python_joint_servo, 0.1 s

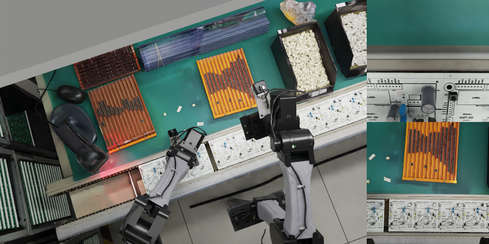R joints -13 77 98 -83 -5 -13, 280 -277 316, 46 -2 -89, 1 -100 2, 92. L joints -48 115 74 -48 0 -48, 246 -32 12, 1 0 -100, 1 -100 0, 5. Camera 149 -5 1337, 18 -6 -98, -33 -94 0
right.servo_j([-0.228, 1.346, 1.710, -1.451, -0.079, -0.221])
right.gripper.move(0.092)
left.servo_j([-0.832, 2.002, 1.299, -0.842, 0.002, -0.840])
left.gripper.move(0.005)

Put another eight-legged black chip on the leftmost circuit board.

left.servo_j([-0.832, 2.016, 1.297, -0.841, 0.004, -0.841])
left.gripper.move(0.000)
